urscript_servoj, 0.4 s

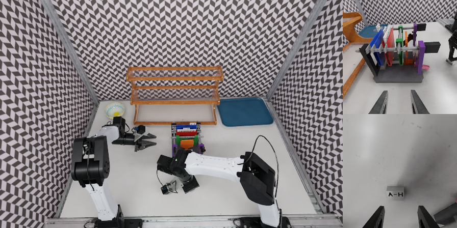R joints 65 117 88 -70 8 -47, 166 0 49, 6 -19 -98, 92 39 -2, 48. L joints 3 109 67 -42 74 89, 351 163 121, 8 -96 -27, -99 -6 -8, 33. Camera -104 64 875, 64 1 -77, -1 -100 -2
servoj([1.1406, 2.0334, 1.5372, -1.2208, 0.1398, -0.8238]) # right
rq_move(124) # right
servoj([0.0561, 1.9073, 1.1739, -0.7309, 1.2867, 1.5609]) # left
rq_move(164) # left

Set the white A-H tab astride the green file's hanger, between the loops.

servoj([1.1843, 2.0170, 1.5004, -1.2325, 0.2024, -0.7886]) # right
